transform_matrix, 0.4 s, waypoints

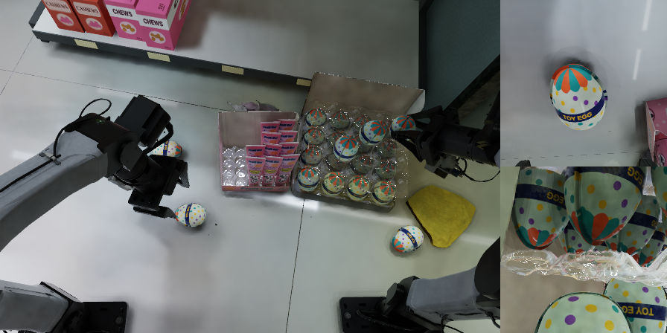R 359 -351 142, 57 56 -60, -74 67 -8, 47. L 221 113 98, -12 -38 -92, 95 -32 1, 66. Camera 0 -4 785, 39 -4 -92, -2 -100 3
right matrix: -0.355 -0.738 0.573 0.359 -0.484 0.670 0.563 -0.351 -0.800 -0.077 -0.595 0.142; gripper: 0.047
left matrix: 0.293 0.948 -0.120 0.221 0.867 -0.317 -0.385 0.113 -0.403 0.009 -0.915 0.098; gripper: 0.066

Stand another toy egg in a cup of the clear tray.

right matrix: -0.387 -0.740 0.550 0.354 -0.431 0.673 0.601 -0.345 -0.815 -0.004 -0.579 0.127; gripper: 0.040
